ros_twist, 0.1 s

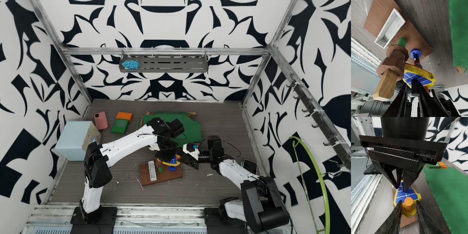R 231 -89 160, 9 96 -28, 100 -9 1, 26. L 219 -41 161, -11 -17 -98, 86 -50 -2, 25. Camera -114 -63 914, 62 0 -78, 1 -100 1

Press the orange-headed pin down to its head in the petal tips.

right_twist: {linear: {x: 0.000, y: 0.000, z: 0.000}, angular: {x: 0.00, y: 0.00, z: 0.00}}
right_gripper: {position: 0.026}
left_twist: {linear: {x: 0.008, y: 0.015, z: 0.094}, angular: {x: 0.00, y: 0.01, z: -0.02}}
left_gripper: {position: 0.026}
